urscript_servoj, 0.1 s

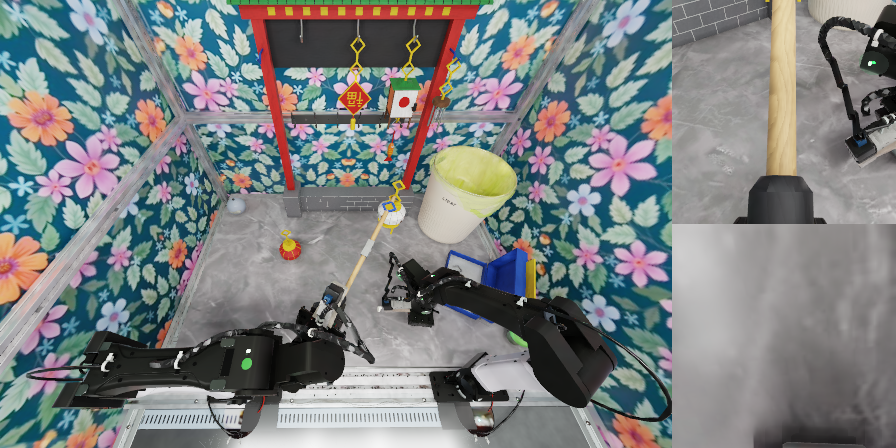R joints 31 84 43 -49 0 -51, 187 -195 20, -1 -1 -100, 99 -13 -1, 51. L joints -88 55 54 -41 -49 -34, 137 57 263, 77 -46 -45, -52 -86 -1, 24. Camera -46 62 799, 62 0 -78, 0 -100 0
servoj([0.5390, 1.4678, 0.7588, -0.8519, 0.0000, -0.8973]) # right
rq_move(111) # right
servoj([-1.5410, 0.9569, 0.9473, -0.7125, -0.8630, -0.5912]) # left
rq_move(188) # left

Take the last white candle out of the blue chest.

servoj([0.5186, 1.3913, 0.8854, -1.0587, 0.0172, -0.8766]) # right
rq_move(107) # right
rq_move(255) # left
